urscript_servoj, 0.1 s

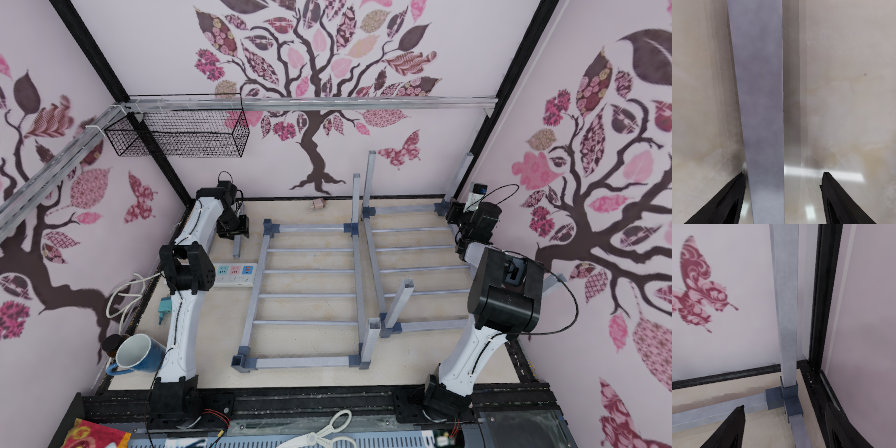R joints -23 114 68 36 -14 1, 545 -490 183, 98 -14 -17, -16 -99 -5, 58. L joints 0 157 153 -78 1 -8, 545 302 17, 13 -1 -99, 14 -99 3, 57. Camera -57 -61 798, 64 -1 -77, -2 -100 -1
servoj([-0.4017, 1.9844, 1.1903, 0.6231, -0.2490, 0.0093]) # right
rq_move(98) # right
servoj([0.0061, 2.7441, 2.6668, -1.3580, 0.0253, -0.1392]) # left
rq_move(99) # left

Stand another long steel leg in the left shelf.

rq_move(96) # right
servoj([0.0083, 2.7408, 2.6612, -1.3630, -0.0017, -0.1421]) # left
rq_move(98) # left
